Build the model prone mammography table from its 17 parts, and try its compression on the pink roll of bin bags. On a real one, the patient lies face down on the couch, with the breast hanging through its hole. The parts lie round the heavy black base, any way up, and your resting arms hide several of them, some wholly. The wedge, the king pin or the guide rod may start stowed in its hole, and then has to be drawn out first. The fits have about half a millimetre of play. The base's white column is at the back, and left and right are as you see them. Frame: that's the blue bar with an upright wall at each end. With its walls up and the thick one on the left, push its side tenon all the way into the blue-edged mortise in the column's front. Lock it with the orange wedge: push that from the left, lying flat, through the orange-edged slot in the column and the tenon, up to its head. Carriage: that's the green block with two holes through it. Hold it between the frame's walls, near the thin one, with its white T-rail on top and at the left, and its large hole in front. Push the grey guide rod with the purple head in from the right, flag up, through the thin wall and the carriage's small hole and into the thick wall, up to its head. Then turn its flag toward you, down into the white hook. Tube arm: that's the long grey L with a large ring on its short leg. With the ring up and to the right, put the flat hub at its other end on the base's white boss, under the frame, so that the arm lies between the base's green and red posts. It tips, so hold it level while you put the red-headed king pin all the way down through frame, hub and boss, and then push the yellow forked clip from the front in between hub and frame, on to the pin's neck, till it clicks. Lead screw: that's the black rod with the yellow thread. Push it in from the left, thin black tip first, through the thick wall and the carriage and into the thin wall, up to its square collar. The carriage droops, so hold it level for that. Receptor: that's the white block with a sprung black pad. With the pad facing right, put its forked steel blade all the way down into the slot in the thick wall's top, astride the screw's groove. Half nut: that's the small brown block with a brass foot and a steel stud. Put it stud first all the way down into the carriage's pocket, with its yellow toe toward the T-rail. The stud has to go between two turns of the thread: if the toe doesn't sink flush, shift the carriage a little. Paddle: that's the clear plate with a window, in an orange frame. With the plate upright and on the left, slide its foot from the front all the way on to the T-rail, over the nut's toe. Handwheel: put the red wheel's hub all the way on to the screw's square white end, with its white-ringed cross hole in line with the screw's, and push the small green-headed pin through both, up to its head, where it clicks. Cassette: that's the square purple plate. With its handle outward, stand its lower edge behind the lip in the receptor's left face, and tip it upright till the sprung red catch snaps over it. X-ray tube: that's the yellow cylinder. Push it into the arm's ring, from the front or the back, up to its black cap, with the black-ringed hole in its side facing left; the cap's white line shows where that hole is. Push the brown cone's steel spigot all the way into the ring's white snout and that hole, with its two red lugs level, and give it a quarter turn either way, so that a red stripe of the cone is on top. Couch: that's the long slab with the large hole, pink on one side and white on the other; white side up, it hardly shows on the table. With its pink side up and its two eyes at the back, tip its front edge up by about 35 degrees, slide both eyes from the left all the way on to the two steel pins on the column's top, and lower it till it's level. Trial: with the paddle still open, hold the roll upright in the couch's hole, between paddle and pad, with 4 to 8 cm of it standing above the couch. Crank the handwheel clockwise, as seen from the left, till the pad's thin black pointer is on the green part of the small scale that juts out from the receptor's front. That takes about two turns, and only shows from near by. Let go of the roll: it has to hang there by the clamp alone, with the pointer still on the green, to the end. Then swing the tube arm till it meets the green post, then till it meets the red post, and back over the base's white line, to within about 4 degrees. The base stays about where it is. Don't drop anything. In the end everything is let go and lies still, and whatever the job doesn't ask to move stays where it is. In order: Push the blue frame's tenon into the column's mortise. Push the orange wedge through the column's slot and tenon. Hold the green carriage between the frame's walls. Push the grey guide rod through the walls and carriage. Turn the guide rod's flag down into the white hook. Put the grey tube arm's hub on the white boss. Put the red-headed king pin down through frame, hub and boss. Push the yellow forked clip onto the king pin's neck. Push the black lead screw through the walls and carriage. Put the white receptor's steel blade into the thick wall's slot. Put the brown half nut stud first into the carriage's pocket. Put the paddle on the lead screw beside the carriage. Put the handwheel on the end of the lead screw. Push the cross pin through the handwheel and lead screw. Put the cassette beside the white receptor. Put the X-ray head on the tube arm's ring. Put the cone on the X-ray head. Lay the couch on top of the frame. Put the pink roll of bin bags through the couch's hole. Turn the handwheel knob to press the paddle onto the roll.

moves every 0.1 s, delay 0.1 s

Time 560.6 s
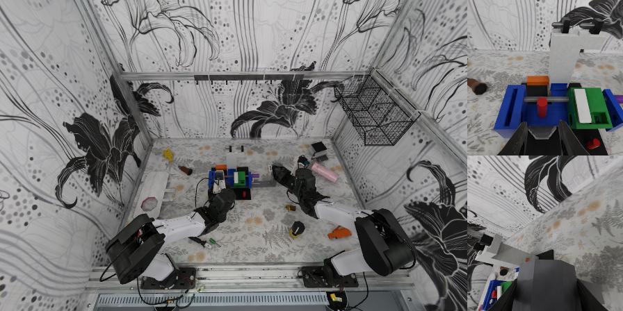C549 R549679389464534587571570503057 L486682373502534594600497499032

L501509510497500501500
L502507507
L503506505
L502506504
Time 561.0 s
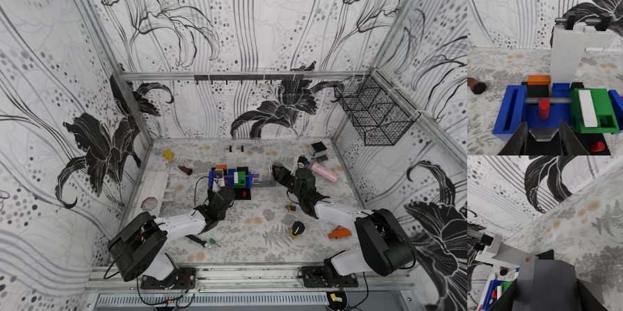C549 R549679389464534587571570503057 L485683374502536593600497499032

L502505504
L501505504
L501504503
L500503502
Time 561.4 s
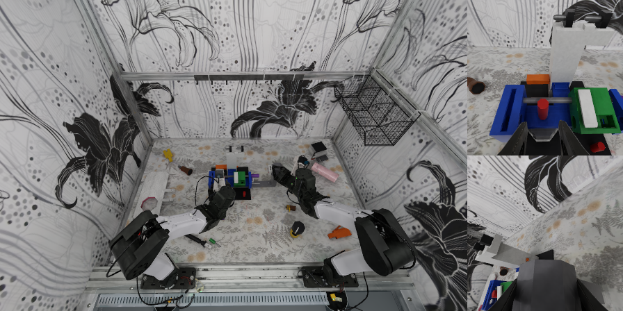C549 R549679389464534587571570503057 L486684375502537593600498499032

hold
hold
hold
hold
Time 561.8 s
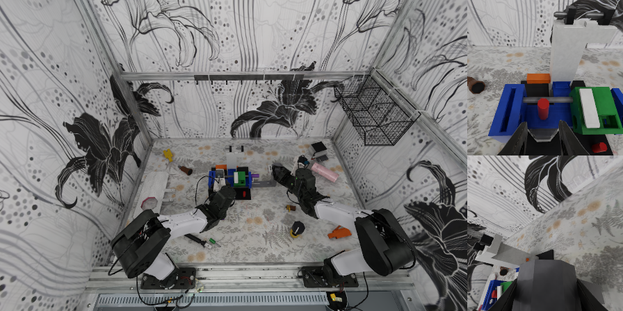C549 R549679389464533587571570503057 L486685375502537593600498499032

hold
L500502509
L500505515
L500506517
L502505514
L503502512
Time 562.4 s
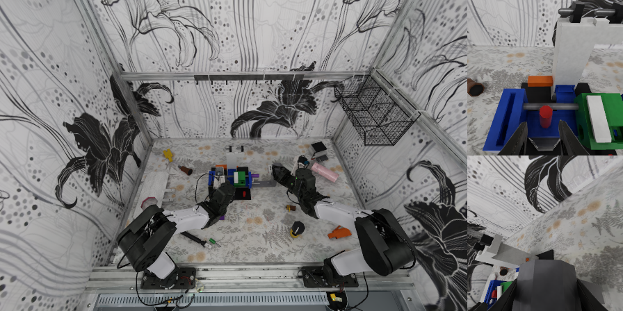C549 R549679389464534587571570503057 L485687380500538593600499500032

L503501511
L502501509
L502502508
L502503508
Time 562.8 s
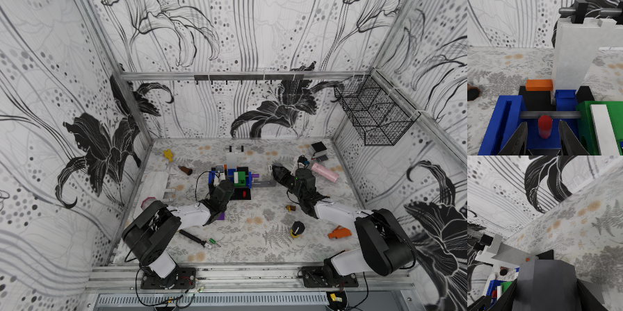C549 R549679389464534587571570503057 L485688383501537593600498500032

L502503508
L502502507
L502501504
L502500501
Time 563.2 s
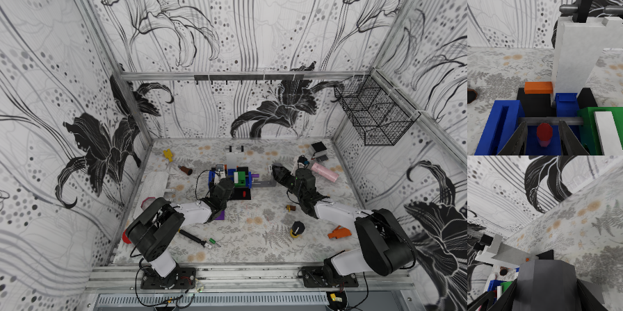C549 R549679389464534587571570503057 L486689386501537593600498500032

L501500500500500499468
L501501500500500499468
L501501500500500500487
hold
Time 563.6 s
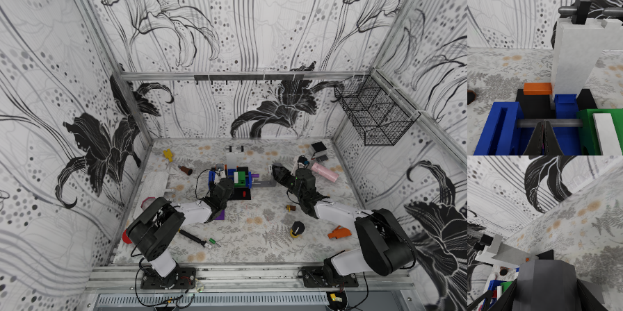C549 R549679389464534587571570503057 L486689386501537593600498499000

hold
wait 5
L500500499500500499539
L500500499500500499539
L500500499500500500524
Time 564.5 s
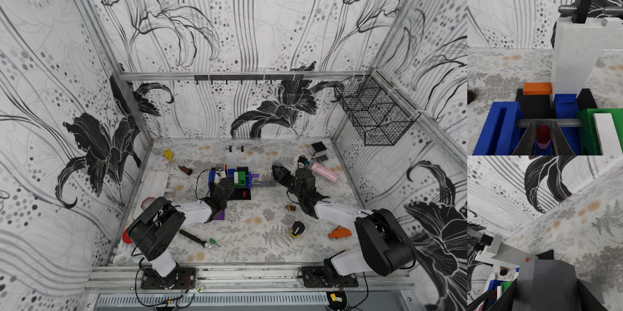C549 R549679389464534587571570503057 L486689386501537593600498499014

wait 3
L500497492
L500494486
L498492483
L495493485
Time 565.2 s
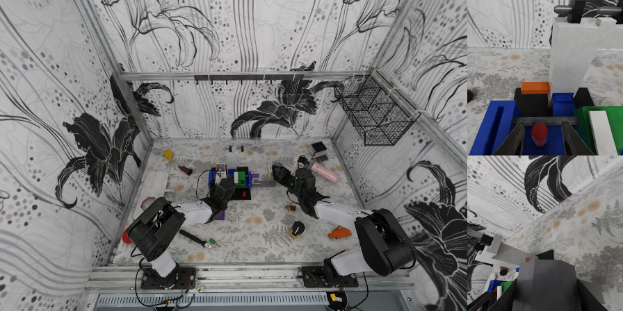C549 R549679389464534587571570503057 L487688385503537593600498498038

L491496487500497501500
L490499487499497502500
L490500486498497502500
L491497486499498502500
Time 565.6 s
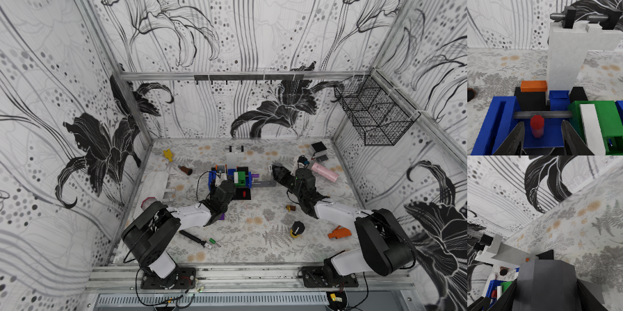C549 R549679389464534587571570503057 L488686382503536593600497498038

L491497486
L490499486499497502500
L491500488499497502500
L491501491499497502500
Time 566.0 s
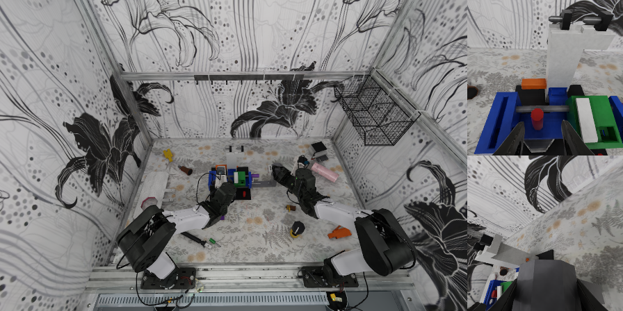C549 R549679389464534587571570503057 L488685379503536593600497498038

L490502494499497502500
L490502495499498502500
L491502495
L491501495
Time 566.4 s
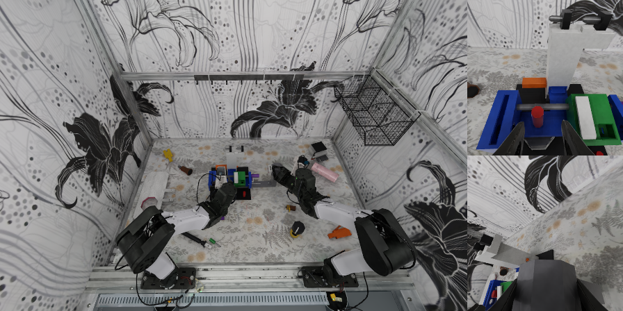C549 R549679389464534587571570503057 L488685378503537593600497498038

L493500496
L495500498
L498501499
L499502499
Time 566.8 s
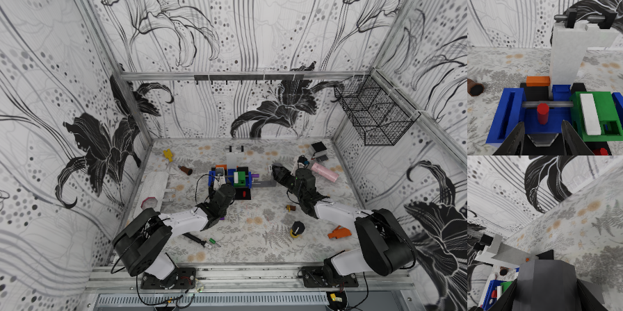C549 R549679389464534587571570503057 L486685377502537593600498499038

hold
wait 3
L501496489
L501493480
L501490475
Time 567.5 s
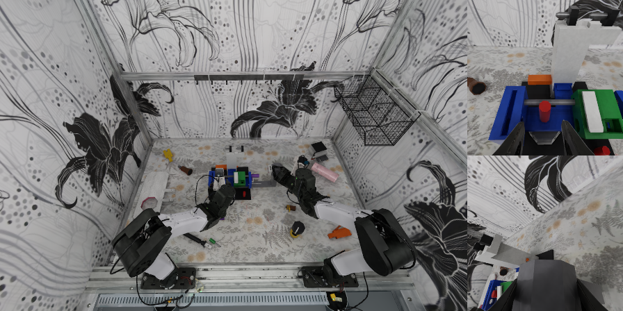C549 R549679389464534587571570503057 L486685375501537593600499499038

L499492482
L496501496
L495508506498498501500
L496510511
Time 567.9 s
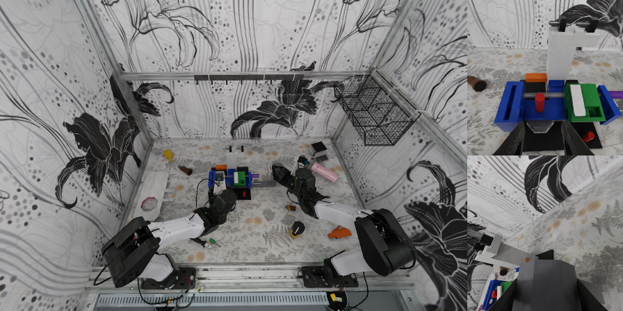C549 R549679389464534587571570503057 L487681370503536593600497498038

L498511513
L502509512
L505506512
L506503513
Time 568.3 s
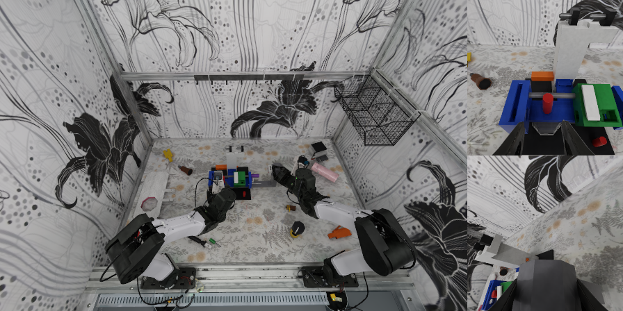C549 R549679389464534587571570503057 L484684372499537593600498501038

L507503514
L508501511
L509499509501503499500
L509497508501503499500
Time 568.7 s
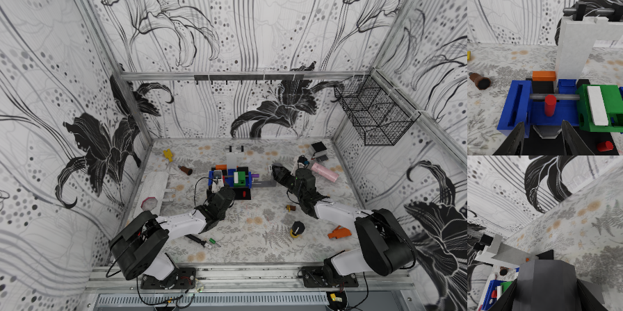C549 R549679389464534587571570503057 L484686374499538592600499502038

L508497507
L508498507
L508498507
L507498505
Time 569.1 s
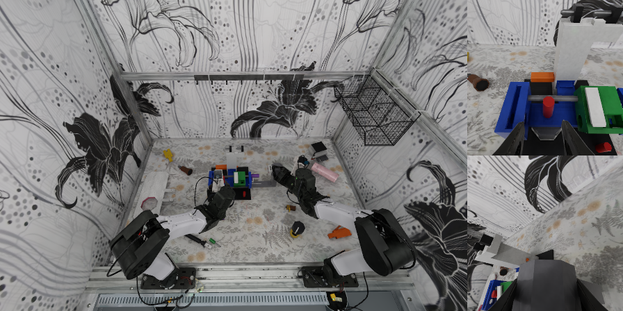C549 R549679389464534587571570503057 L484686375500538593600498501038

L504498503
L502498502
hold
hold
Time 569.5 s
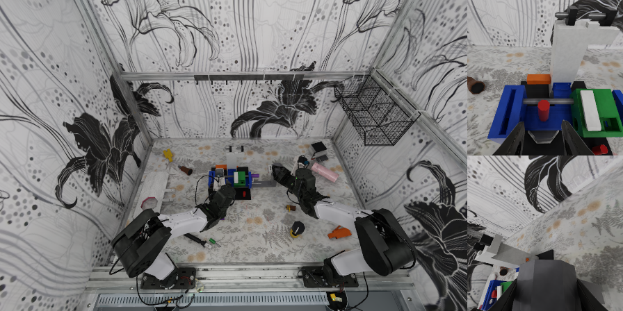C549 R549679389464534587571570503057 L486685376502537593600498499038

hold
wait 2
L500504508
L500507515
L500507516
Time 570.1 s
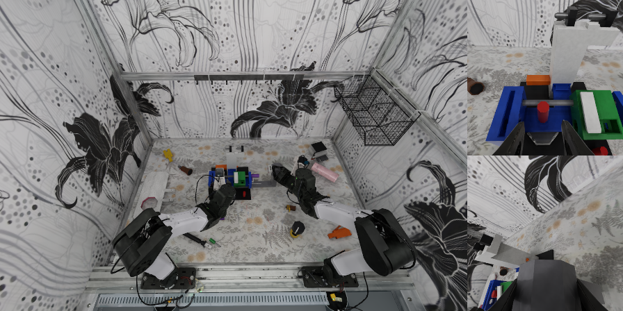C549 R549679389464534587571570503057 L486686378501538593600498500038

L501505514
L503501512
L503500512
L502500510
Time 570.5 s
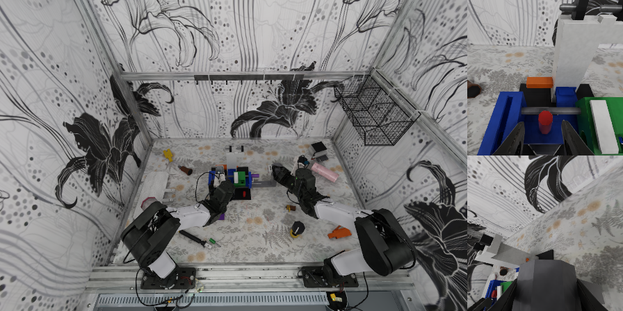C549 R549679389464534587571570503057 L485688382500538592600498500038

L502500509
L502501508
L502502509
L502502507
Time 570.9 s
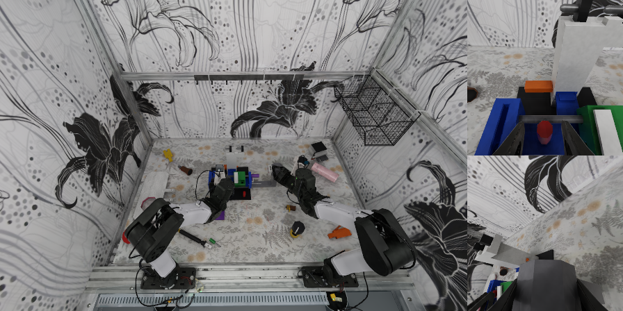C549 R549679389464534587571570503057 L485689385501538593600498500038

L502501504
L502499502
L501498501501500499461
L501499501501500500461
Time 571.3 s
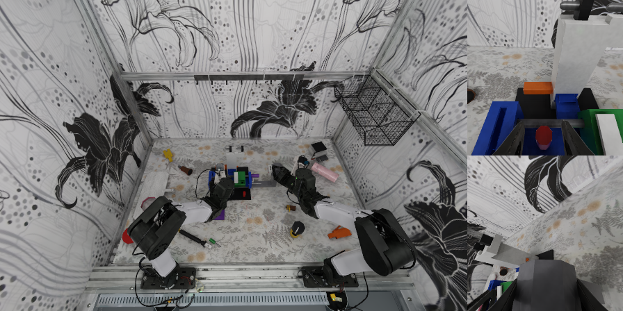C549 R549679389464534587571570503057 L486690387501538593600498500027

L501499500500500500484
L500499500500500499484
L500499500500500499484
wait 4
L501502500501499501490
L502505500501498502490
L502507500501498502490
